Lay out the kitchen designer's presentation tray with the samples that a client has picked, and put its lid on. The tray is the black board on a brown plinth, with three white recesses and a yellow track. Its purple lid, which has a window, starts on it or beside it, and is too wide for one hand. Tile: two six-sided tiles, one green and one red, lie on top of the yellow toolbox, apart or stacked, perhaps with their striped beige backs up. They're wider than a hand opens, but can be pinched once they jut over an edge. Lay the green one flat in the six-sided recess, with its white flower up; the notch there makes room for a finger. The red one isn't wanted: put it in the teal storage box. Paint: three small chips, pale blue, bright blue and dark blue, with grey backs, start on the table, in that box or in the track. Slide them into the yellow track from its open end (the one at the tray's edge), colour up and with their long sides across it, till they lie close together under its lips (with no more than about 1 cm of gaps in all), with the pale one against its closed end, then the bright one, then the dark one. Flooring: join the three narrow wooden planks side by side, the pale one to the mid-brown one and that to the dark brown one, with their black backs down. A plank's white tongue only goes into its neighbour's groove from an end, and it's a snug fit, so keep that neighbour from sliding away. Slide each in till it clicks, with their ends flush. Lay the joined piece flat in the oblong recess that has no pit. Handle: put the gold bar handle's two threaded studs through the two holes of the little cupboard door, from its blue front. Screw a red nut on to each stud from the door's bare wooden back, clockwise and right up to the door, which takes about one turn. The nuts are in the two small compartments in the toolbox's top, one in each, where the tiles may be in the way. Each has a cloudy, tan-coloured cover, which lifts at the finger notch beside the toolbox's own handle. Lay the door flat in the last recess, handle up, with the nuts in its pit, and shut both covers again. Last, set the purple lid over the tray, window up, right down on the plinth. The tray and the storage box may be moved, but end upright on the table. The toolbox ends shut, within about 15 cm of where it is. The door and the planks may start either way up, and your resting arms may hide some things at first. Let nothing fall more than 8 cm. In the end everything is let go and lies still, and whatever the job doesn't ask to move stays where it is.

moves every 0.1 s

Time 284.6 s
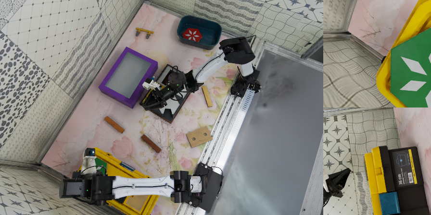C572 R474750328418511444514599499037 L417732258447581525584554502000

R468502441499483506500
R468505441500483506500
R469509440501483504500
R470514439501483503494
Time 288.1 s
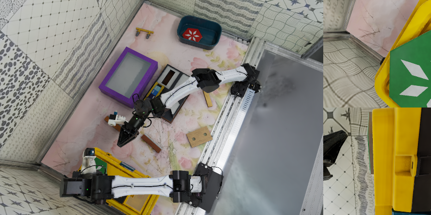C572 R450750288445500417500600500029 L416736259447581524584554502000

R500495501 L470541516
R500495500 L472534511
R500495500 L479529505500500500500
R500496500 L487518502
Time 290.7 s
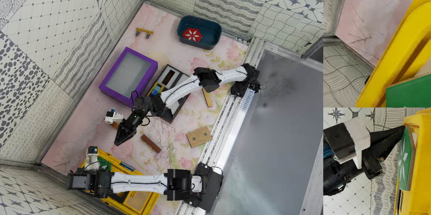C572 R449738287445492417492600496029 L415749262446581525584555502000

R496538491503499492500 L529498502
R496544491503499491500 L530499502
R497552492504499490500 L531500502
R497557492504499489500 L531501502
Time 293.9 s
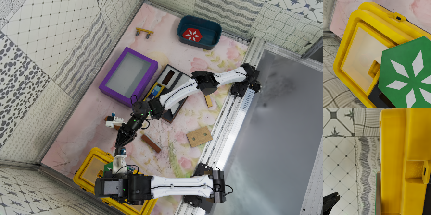C572 R449748285445498416499600499029 L445730258448582524584554502000

R500502500
R500504500
R500504500
R500504500
R499504500
R500504500
R500504500
R500504500
R500504500
R500504500
R500503500
R500503500
R500504500
R500503500
R500504500
R500503500
R500505506500507499500 L499501497501492498500
R501507513500515499500 L499501494502484496500
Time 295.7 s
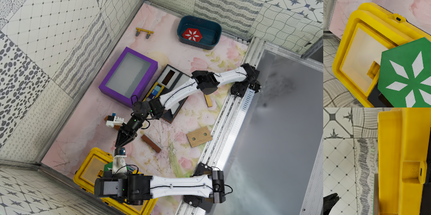C572 R449751286442501418501600500029 L445730258448582524585553504000

R501503511499514500500 L499502491503478494500
R500487505498509504500 L499501489503475494500
R499475500497504507500 L500502490503473493500
R500477499497502506500 L500502490503473493500
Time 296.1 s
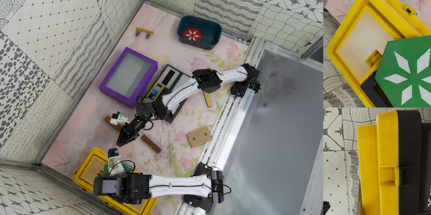C572 R448754289435502424503600501029 L445731255449584515585547525000

R501481499498501505500 L501503489504472492500
R502485498498500504500 L501503488503472492500
R502488498499500503500 L502503488503472492500
R502492498 L502503489503472493500
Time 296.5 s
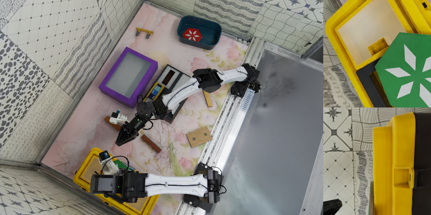C572 R448750289434499425499600499029 L444731252453588506579539548000

R502497498 L503503489503472493500
L503503489503472493500
R500504500 L503502489503472492500
R500505500 L503503489503472492500
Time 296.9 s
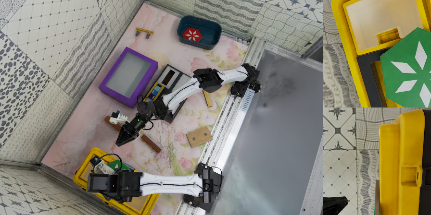C572 R449748288435498424498600499029 L444732249458591498566531569000

R500504501 L504503492501479494500
R500504500 L505503495500487496500
R500503500 L505502497499493498500
L503500499498496499500
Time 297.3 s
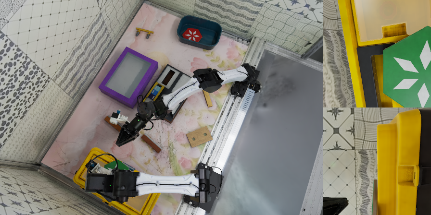C572 R449749288435498424499600499029 L445733248463593496558527577000

L501499499498497500500
hold
hold
hold
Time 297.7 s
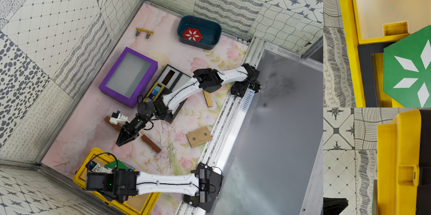C572 R449749288435498424499600499029 L445733248463593494556527578000

hold
hold
hold
hold
L492514498500501501500
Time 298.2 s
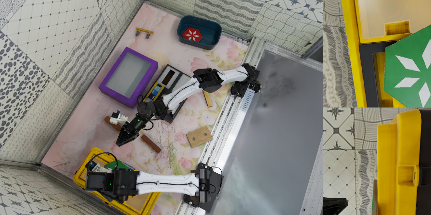C572 R449749288435498424499600499029 L445732248463593493556528578000

L484529496500501503500
L478541495500502503500
L476543495500503503500
L477530495500502503500
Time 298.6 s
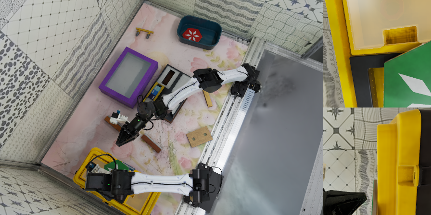C572 R449749288435498424499600499029 L441744247463593493556528578000

L482524496500502501500
L489516498
L495511498
L498508498
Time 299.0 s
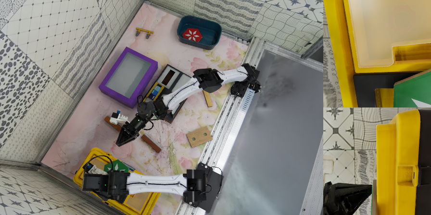C572 R449749288435499424499600499029 L438747247462592493557529577000

L499508498
L500508498
L500508498
L500507498
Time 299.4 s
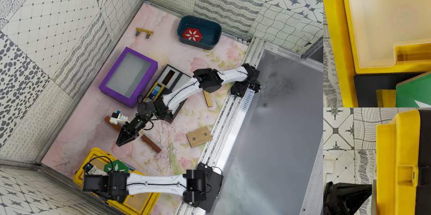C572 R449749288435499424499600499029 L438748246462592493557529577000

L500505500
L500503501
hold
hold
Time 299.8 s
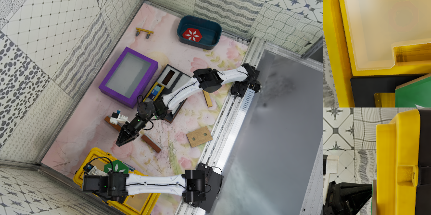C572 R449749288435499424499600499029 L438749246463593493558529577000

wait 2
R499499499 L503499504
R498499497 L507499509
R498498496 L510499512
R497498495 L511496514
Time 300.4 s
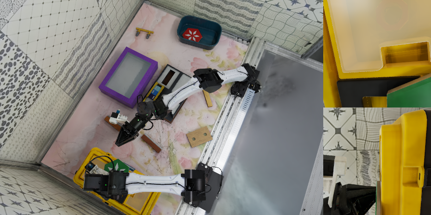C572 R449747288434498425498600499029 L439751248465593494559527576000

R497503494500501499500 L511491515500498503500
R497508494 L512489514500498503500
R497513494 L512491513
R496516494501501497500 L511494511
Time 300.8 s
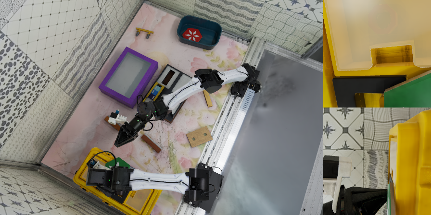C572 R448743286434496425496600498029 L440750250462592492557530576000

R496519496501501497500 L510497509
R496522497501501497500 L508497505
R497527498502500496500 L509497505
R497528498502500496500 L508497504
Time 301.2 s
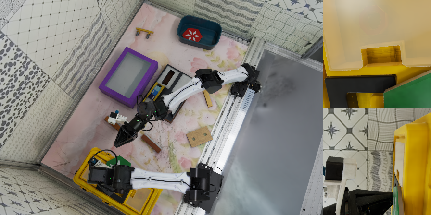C572 R448741286433495426495600498029 L441750252462592493557529577000

R497528498502500496500 L505488499
R497527498501500496500 L501478494
R497525498501500496500 L505465495
R498518498 L510455498
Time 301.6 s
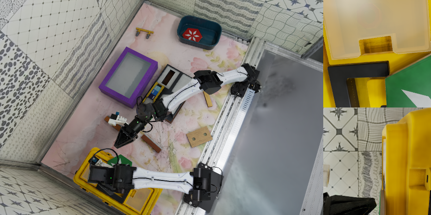C572 R448748286433499425499600499029 L443744252464593494558528577000

R499506499 L517453499
R500495500 L522451500
R500491500 L516465499
R501493500 L510481499
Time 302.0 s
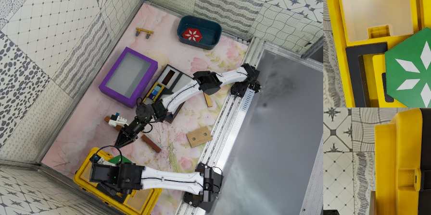C572 R447749286433500425500600500029 L449731253462592495557528577000

R501494500 L505495497
R501495500 L499497497
R501495500 L496496497
R500496500 L494496498
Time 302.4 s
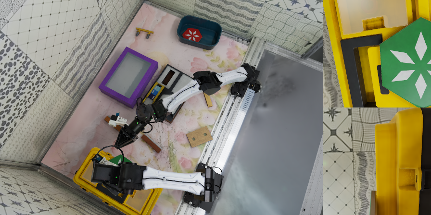C572 R447749285433500425500600499029 L451731253464593494558527577000

R500496500 L494496498
R500495500 L494497498
R500496500 L495499499
R500496500 L496500499
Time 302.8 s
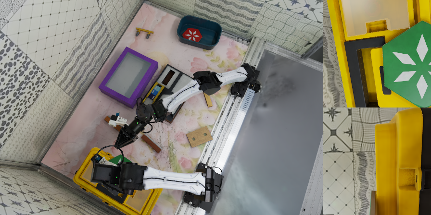C572 R447749285433500425500600499029 L450730253463593494557528577000

R500496500 L496501499
R500496500 L497501499
R500496501 L498500499
R500496500
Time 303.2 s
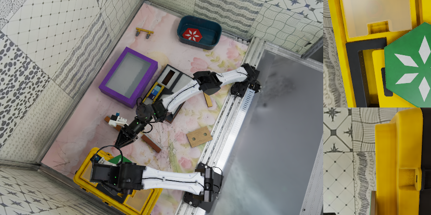C572 R447749285433500425500600499029 L449730253463593494557528577000

R500496500
R500496500
R500497501
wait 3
R500499500500498501500
R500499500500497501500
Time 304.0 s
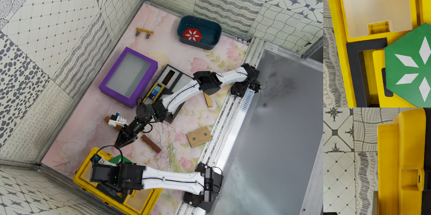C572 R447748285433499425499600499029 L449730253463593494557528577000

R499499501500496501500
R499501501501495500500
R498507503501495499500
R497514503502495497500
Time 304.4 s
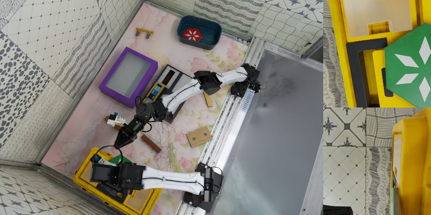C572 R448742284436494423495600496029 L449730253463593494557528577000

R496521504503496496500
R496525504503497495500
R497531502504498494500
R497534500504498493500
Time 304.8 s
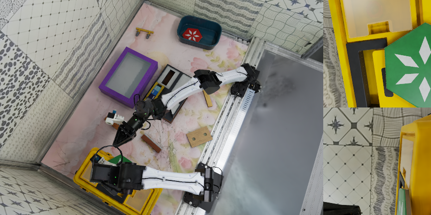C572 R448739286438492422493600496029 L449730253463593494557528577000

R497534500504499493500
R497533501504499494500
R497531501503499494500
R498524500503499496500
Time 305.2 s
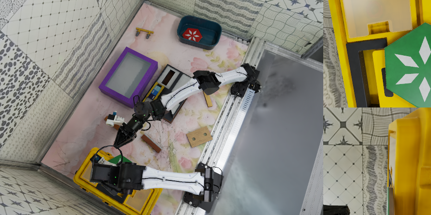C572 R448744285439496421497600497028 L449730253463593494557528577000

R498514501
R499503501
R500494501
R500492500
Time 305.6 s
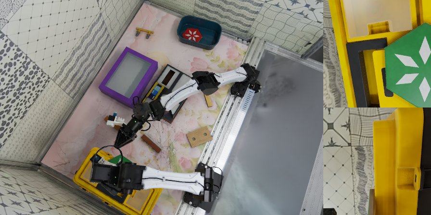C572 R447750286439500421501600500028 L449730253463593494557528577000

R501492500
R500492500
R500493500
R500493500
R500494500
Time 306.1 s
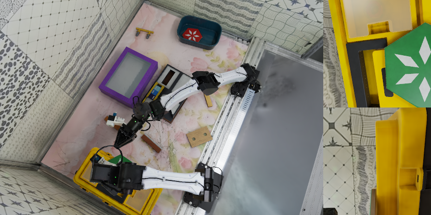C572 R447749285439500421500600500028 L449730253463593494557528577000

R501495500
R501495500
R500495500
R500496500
R500496500
R500497500
R500497501
R500497501
R500498500
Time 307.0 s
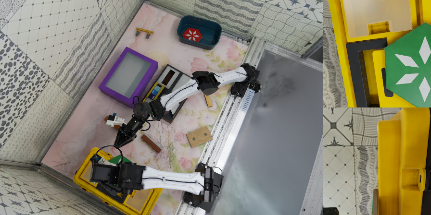C572 R447749285439499421499600499028 L449730253463593494557528577000

hold
R506498491499499500500
R511498483499497500500
R515498477500496500500
R520500470500495499500
R521500468500495499500
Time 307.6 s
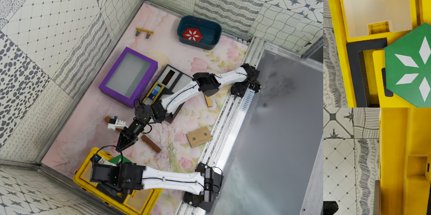C572 R450748280442498419498600499028 L449730253463593494557528577000

R520500470500495499500
R516500477500496499500
R513501483500497499500
R508501490
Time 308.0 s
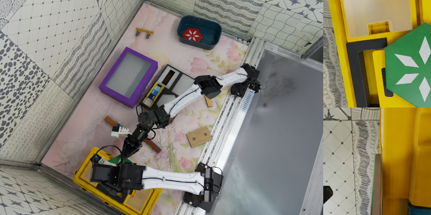C572 R455748273445498416498600499028 L449730253463593494557528577000

R505501494
R503501496
R503501496
R503501496
R503501497
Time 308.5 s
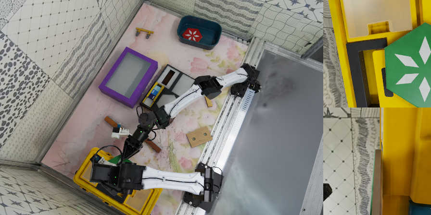C572 R456748272446498416498600499028 L449730253463593494557528577000

R502501498
hold
hold
R499501502
R499501502
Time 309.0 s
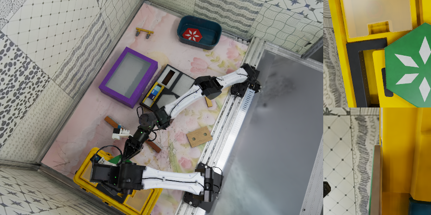C572 R457748272446498416499600499028 L449730253463593494557528577000

hold
hold
hold
hold
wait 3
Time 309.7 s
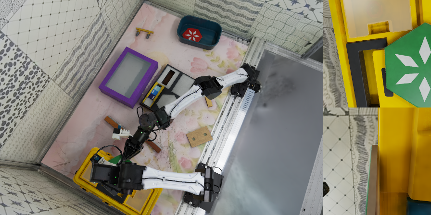C572 R457749272446499416499600499028 L449730253463593494557528577000

R499499501500500500472
R500499500500500500472
R500499500500500500490
R500499500500500500494
